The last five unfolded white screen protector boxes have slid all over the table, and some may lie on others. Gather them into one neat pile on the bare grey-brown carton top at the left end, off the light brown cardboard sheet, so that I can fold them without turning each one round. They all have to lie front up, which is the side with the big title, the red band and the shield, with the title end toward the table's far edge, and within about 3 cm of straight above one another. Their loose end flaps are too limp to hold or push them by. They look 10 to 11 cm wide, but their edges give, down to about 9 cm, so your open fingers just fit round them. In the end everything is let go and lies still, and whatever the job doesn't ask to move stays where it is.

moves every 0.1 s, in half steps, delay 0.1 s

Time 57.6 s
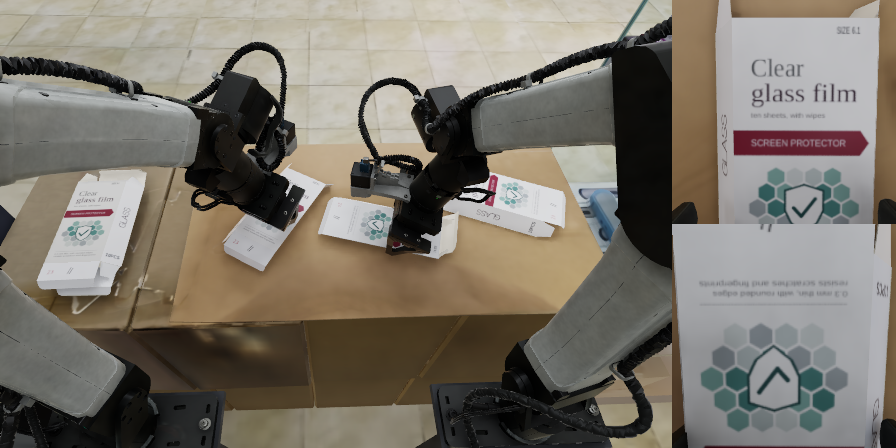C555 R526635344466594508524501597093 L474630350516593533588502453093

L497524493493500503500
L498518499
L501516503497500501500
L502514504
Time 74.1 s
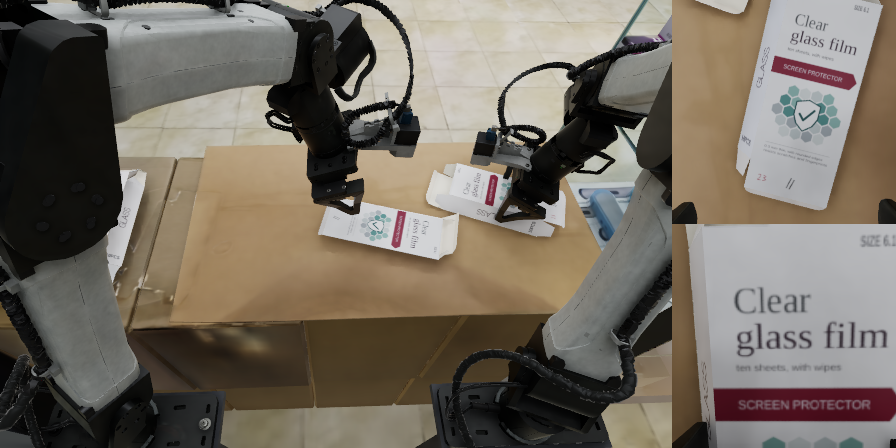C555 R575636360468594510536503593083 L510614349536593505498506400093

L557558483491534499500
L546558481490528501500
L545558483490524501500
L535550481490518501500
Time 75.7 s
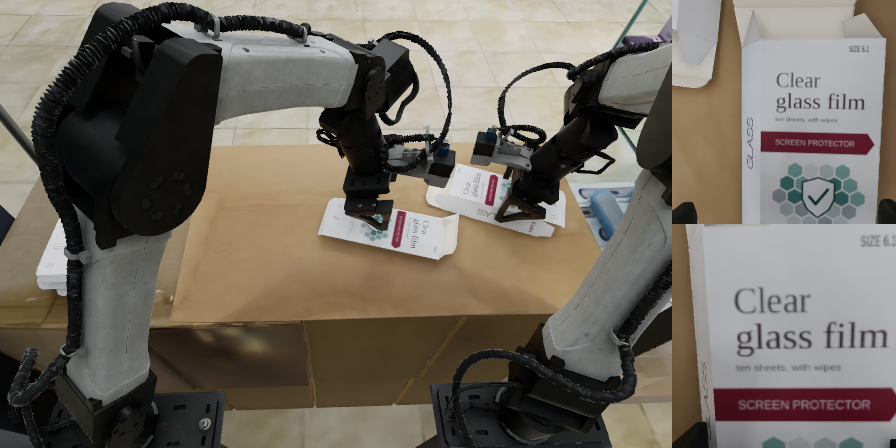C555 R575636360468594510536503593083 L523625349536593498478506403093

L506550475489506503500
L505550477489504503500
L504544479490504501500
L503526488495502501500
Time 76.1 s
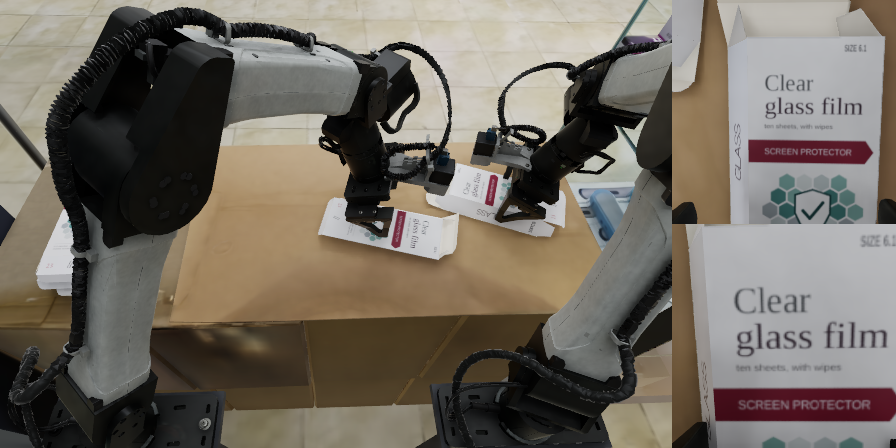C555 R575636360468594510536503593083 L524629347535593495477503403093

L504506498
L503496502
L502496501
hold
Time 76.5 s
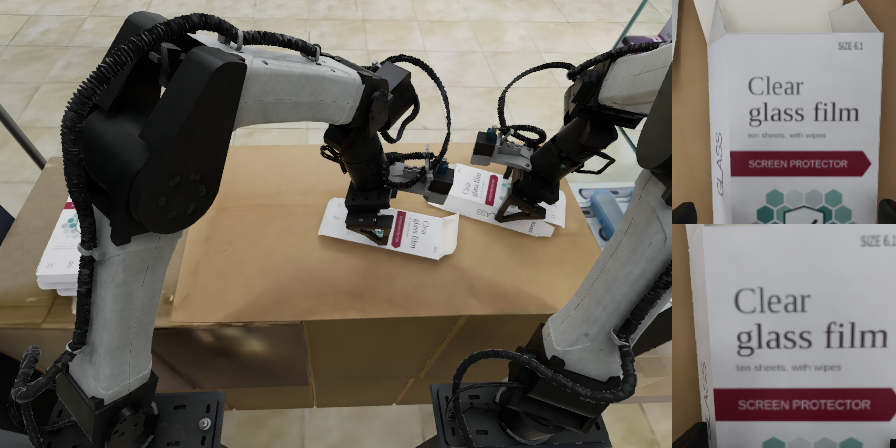C555 R575636360468594510536503593083 L524631346535593493476501403093

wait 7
L498506499499500502500
L497514498496500502500
L497516498
L498520496
L496520495
L497524498495500504500
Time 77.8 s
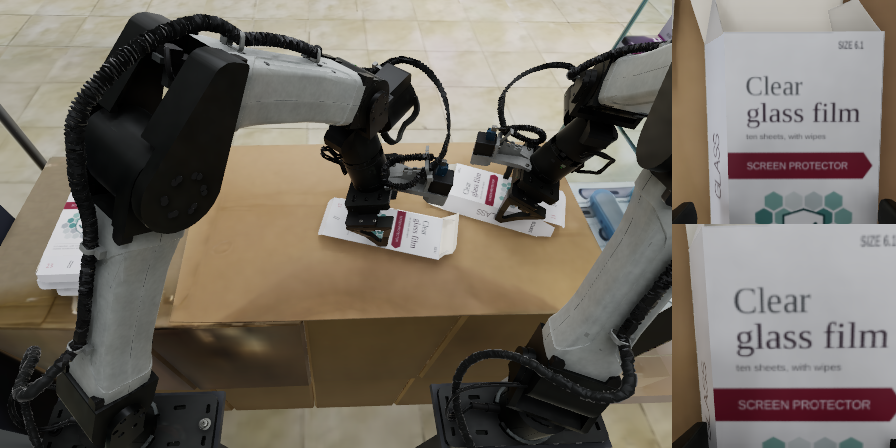C555 R575636360468594510536503593083 L524632346535593492476501403093

L497528501
L496528502
L496524502500500504500
L495520504
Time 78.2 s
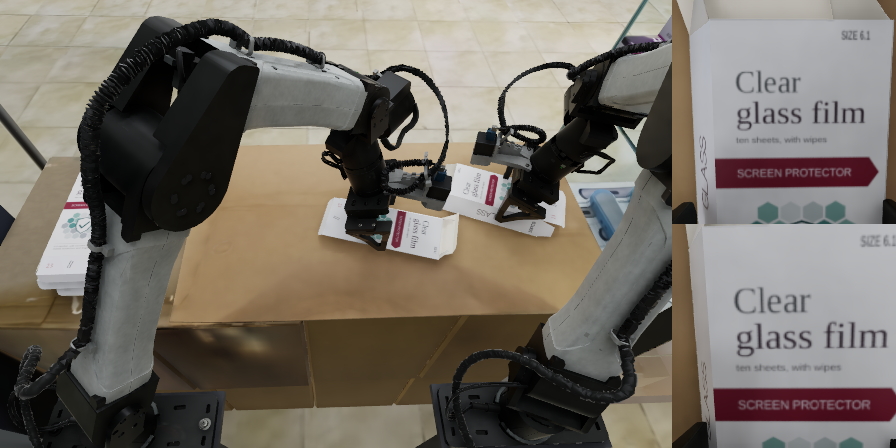C555 R575636360468594510536503593083 L524635345533594491476499403093

L496516507
L495516504
L492516502
L493516500
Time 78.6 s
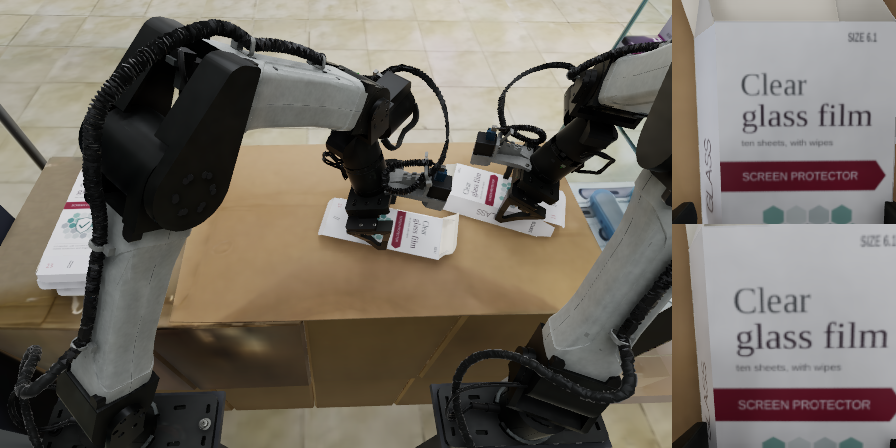C555 R575636360468594510536503593083 L524635346534594491476500403093

L493516500
L493516500
L491516499
L493514500
L493508503
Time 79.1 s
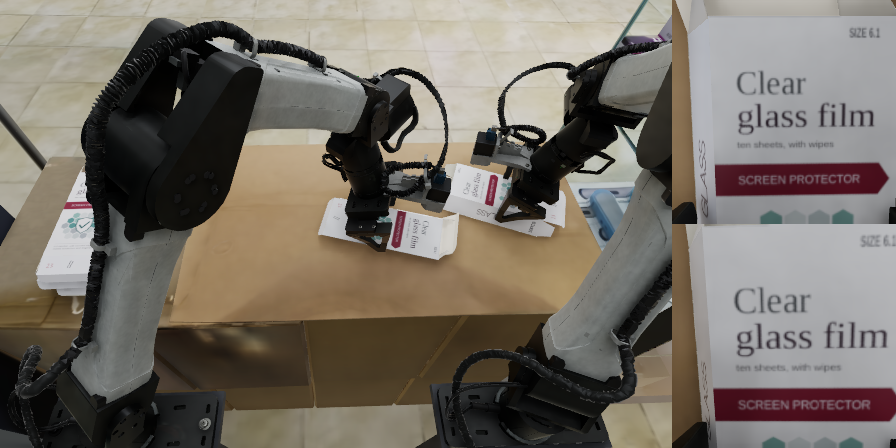C555 R575636360468594510536503593083 L524637345533594491476499403093

L497502505
L498498503
hold
hold
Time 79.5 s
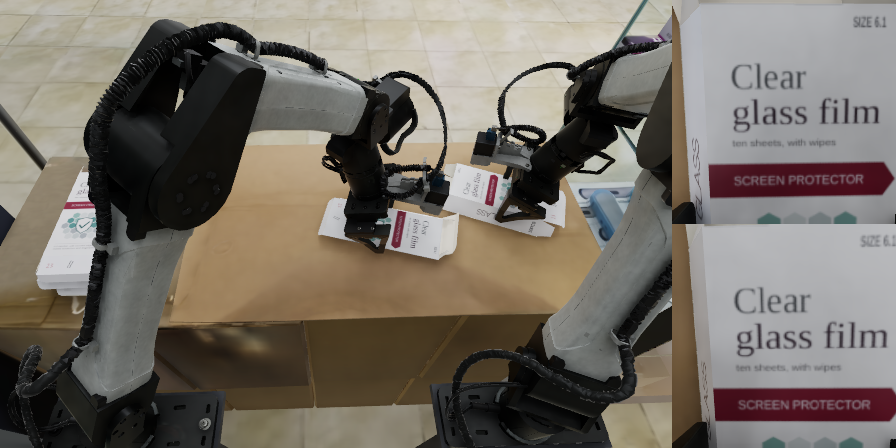C555 R575636360468594510536503593083 L523637346532594491476499403093

L499498502500500500495
L499498502500500500495
L500498500500500500492
L500498500500500500492
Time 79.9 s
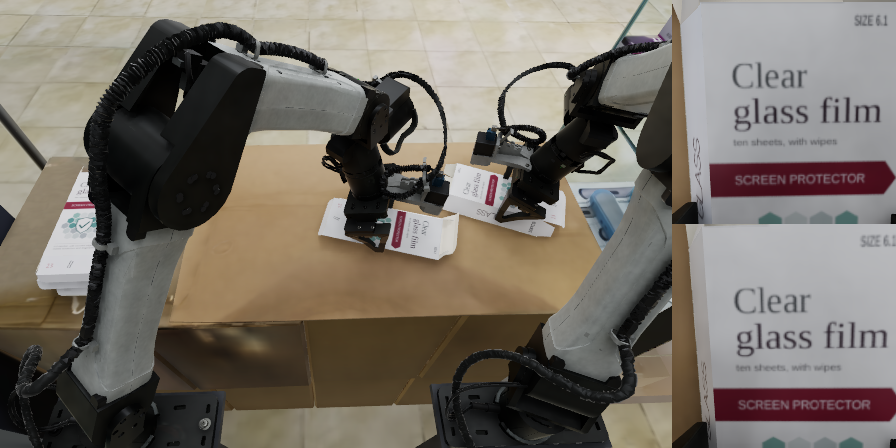C555 R575636360468594510536503593083 L523637346532594491476499403088

L500498500500500500492
L500498500500500500495
L500498500500500500495
L500480500500500500506
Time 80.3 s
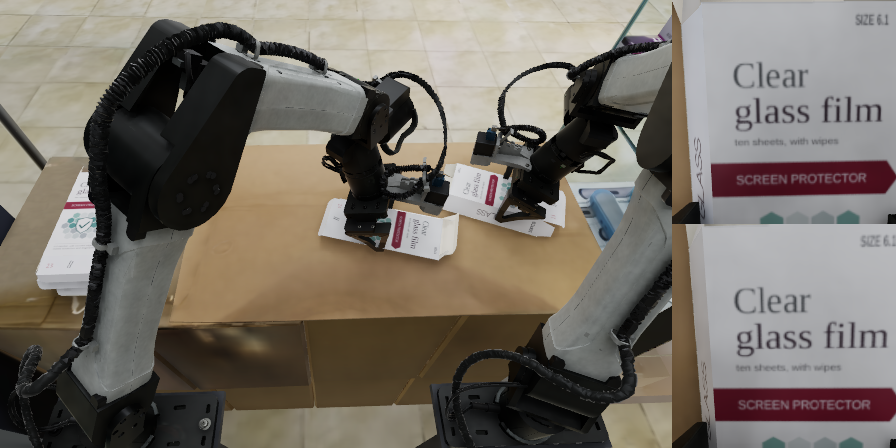C555 R575636360468594510536503593083 L523638346532594491476499403086

L500460500
L486436501501496498500
L468414499501492498500
L465410500502492497500
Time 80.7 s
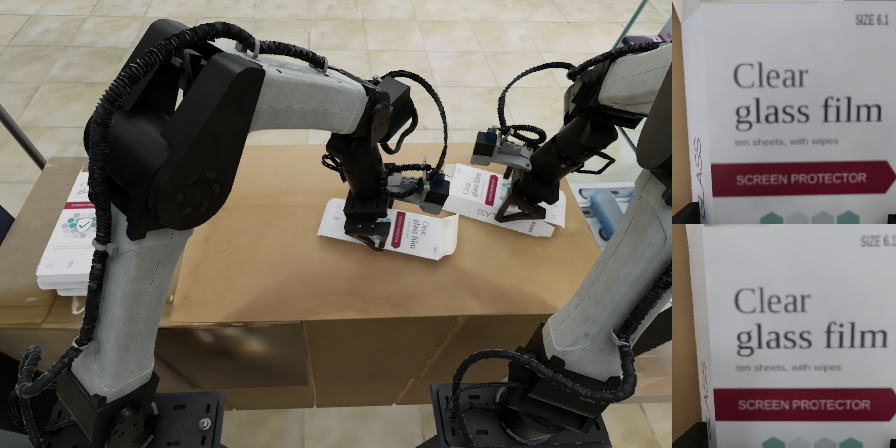C555 R575636360468594510536503593083 L522637345531594490476498403086

L445406502505480496500
L428416499504468498500
L425436489500466500500
L421444492500460500500
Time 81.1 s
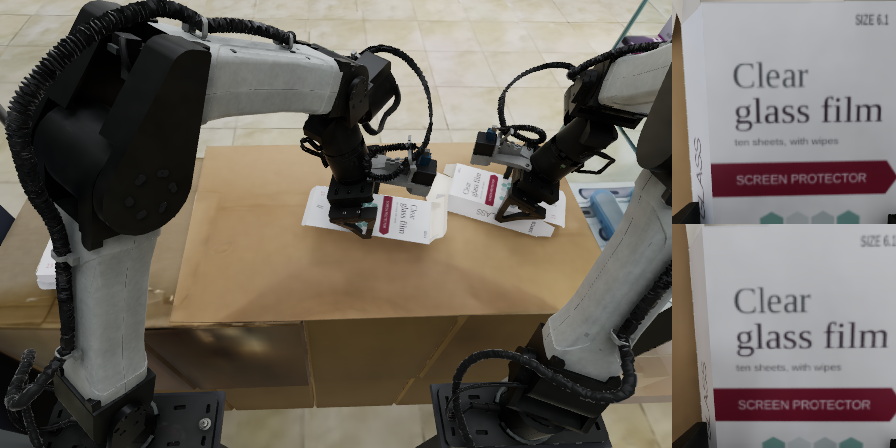C555 R575636360468594510536503593083 L515627346533594495484500401086

L417450494500454500500
L430454495501460498500
R500484500 L429452501504456498500
R500470500 L426452502505454496500
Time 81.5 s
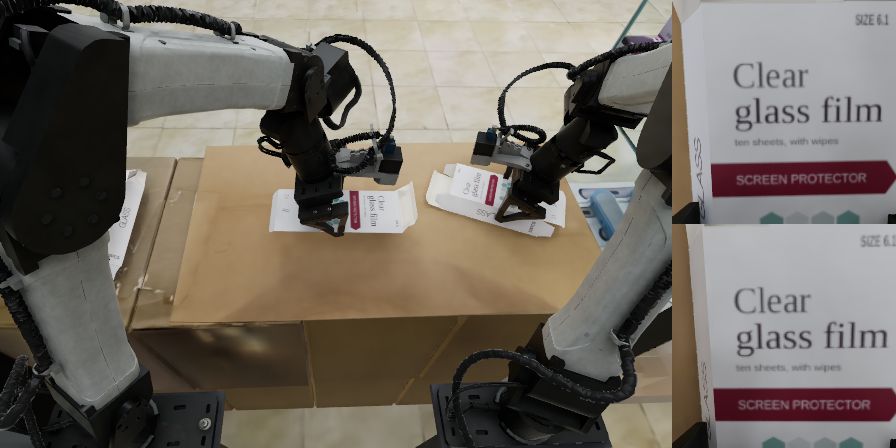C555 R575636360468594510536503593083 L503623344532595499502498400086

R500466500 L433458499505458496500
R483450494499502502500 L430456504508456495500
R465440488497504501500 L429458506508454495500
R461444488 L436462506507460497500
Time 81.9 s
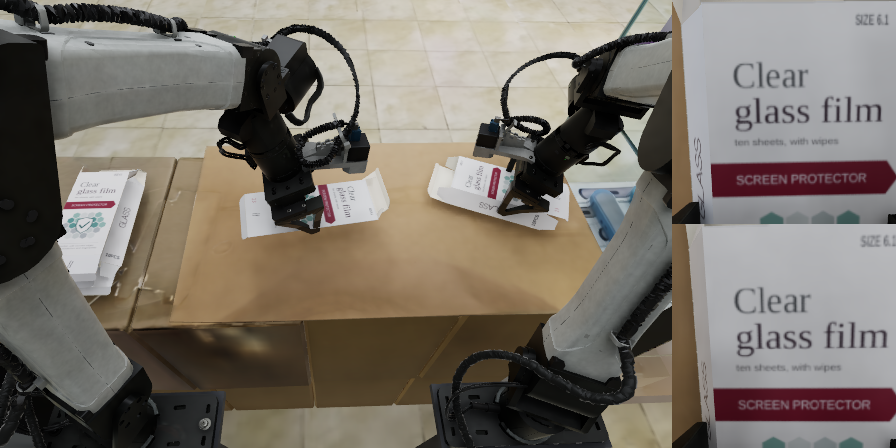C555 R574631361468594511536502593083 L491620343531595504522497402086

R443452486497512501500 L437462508507460497500
R433468483497522501500 L439466505507462497500
R417476478496528502500 L431468498507460497500
R442490479495524501500 L449472499507470497500
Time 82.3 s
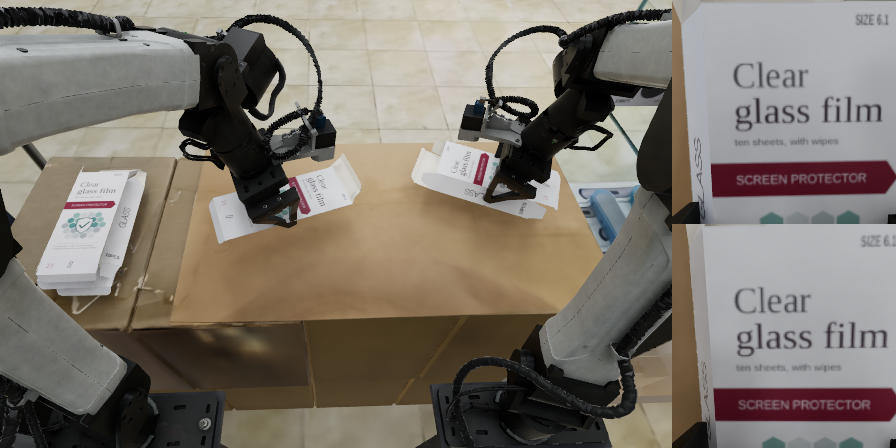C555 R564623360469594512539501592083 L481618343529595510539498408086

R447496491498528499500 L449470499507470497500
R444500496501532498500 L445472497505468499500
R430500493501534498500 L430472495505460499500
R445498502504526498500 L447472496505468499500
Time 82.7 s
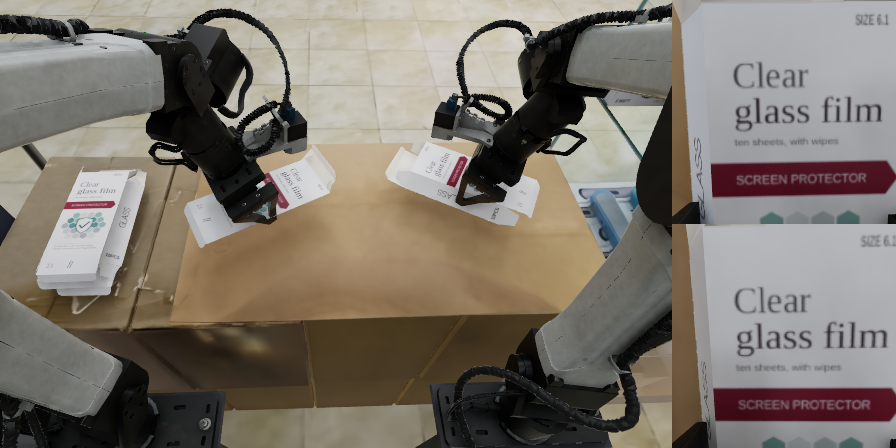C555 R553621356469595512549505587083 L472616344527595515552499414086

R448498508507530497500 L448474494504468498500
R446502507507534497500 L443478489503468499500
R431502503507536497500 L430478488501462498500
R446500507508530498500 L446478489503470499500
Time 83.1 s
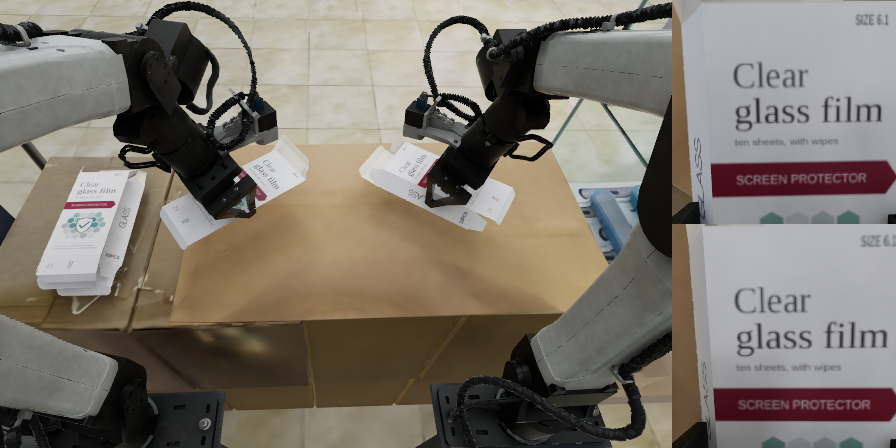C555 R542620353472595514557505582083 L463614344525595521564500423086

R451500512508532498500 L448478490503470499500
R446502512508536498500 L444482485500468500500
R431502510508538498500 L429482483500462500500
R445502509510530499500 L447482484502470501500
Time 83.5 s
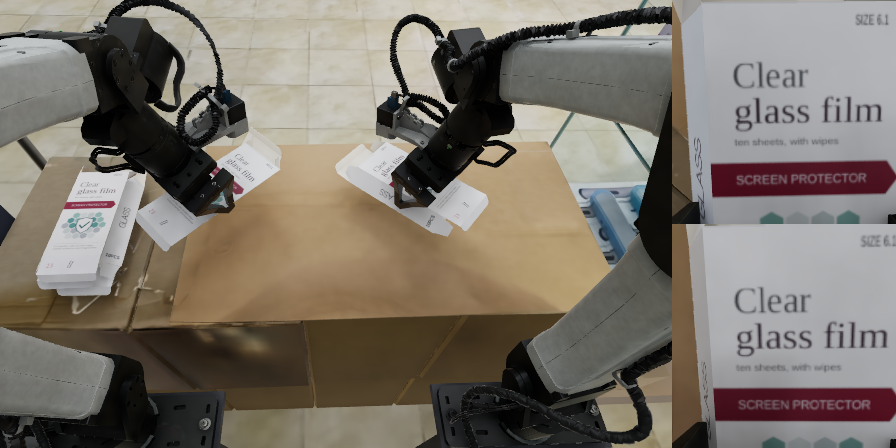C555 R530620352475595516566505575083 L454613344522594525574501433086

R450500514510532499500 L449482483502470501500
R446500516510536499500 L445482483501468498500
R429500513510538499500 L430482484501462498500
R442500519512530500500 L447484484501470498500
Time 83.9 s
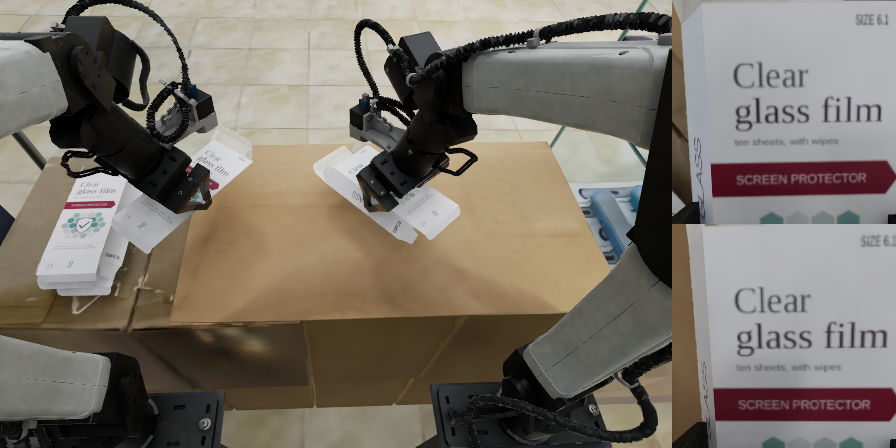C555 R520620349478596518574504567083 L445612344517594528583501444086

R441500528512532500500 L452484483502472501500
R436504532512536500500 L448484482502470501500
R420508529512538500500 L434484481502462501500
R436510524512530500500 L449486483503470499500
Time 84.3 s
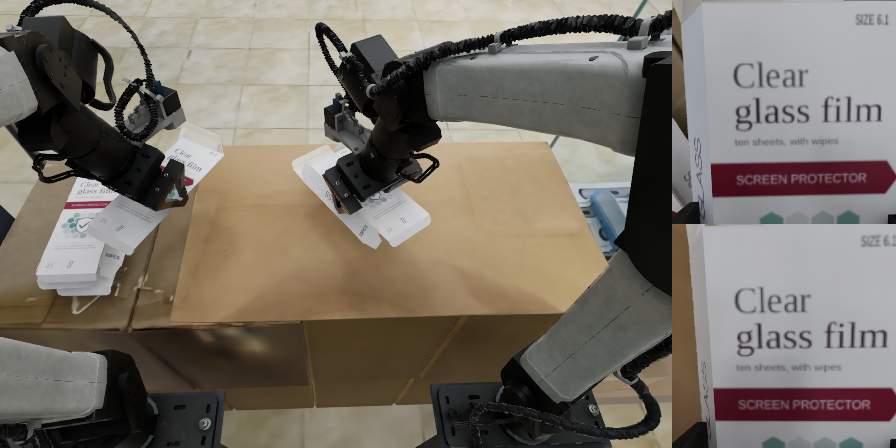C555 R509619347481596521581503558083 L436611343513594530590501457086

R439510528512532500500 L451486484503470499500
R435510531512536500500 L447486484503468499500
R417510529512538500500 L435486484503462499500
R436512520510530499500 L453486485502470501500
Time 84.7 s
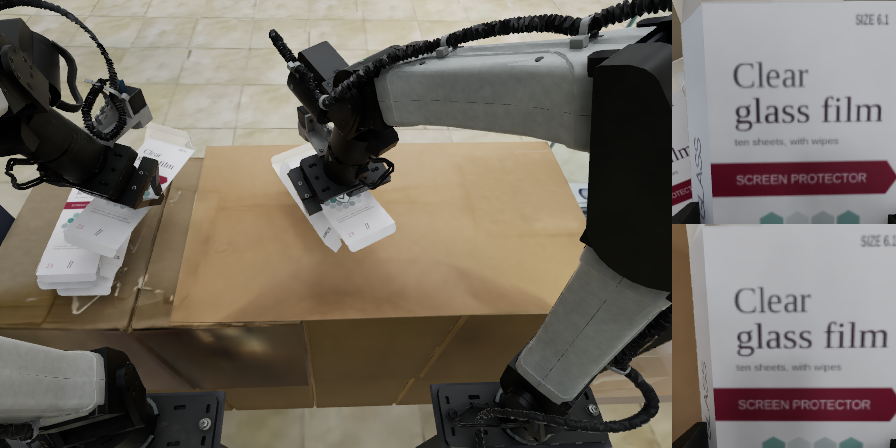C555 R498619347484596525588503548083 L427611342509595531595501470086

R443516517508532498500 L453488488502470501500
R441518516507534497500 L448490490502468501500
R427520517506538494500 L431492491502462501500
R445522509506528494500 L448490494503470502500
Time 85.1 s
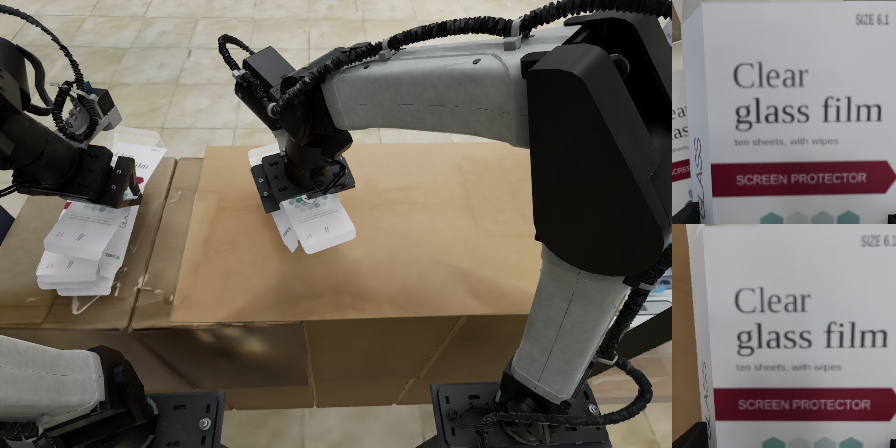C555 R485619347485595528593503537083 L419611340505595531599501484086

R450526505504530493500 L451496501503476502500
R451528508504534493500 L449498504506478501500
R433530511504538493500 L436502506506476501500
R454530507505528491500 L452498510508480502500
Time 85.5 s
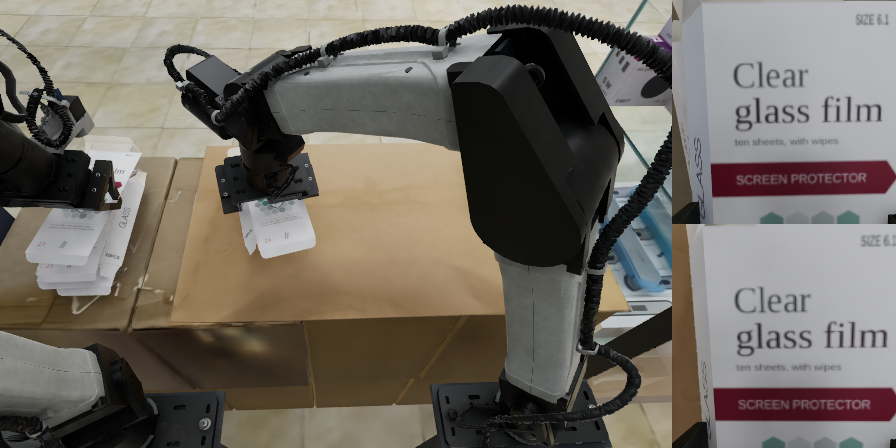C555 R474620346488595530596504526083 L412613338502596530600500496086

R457536502503528490500 L466504514510488503500
R457538502504532489500 L474510517510492506500
R451538508503532490500 L476516513509492505500
R455548505503526490500 L481522507506494501500
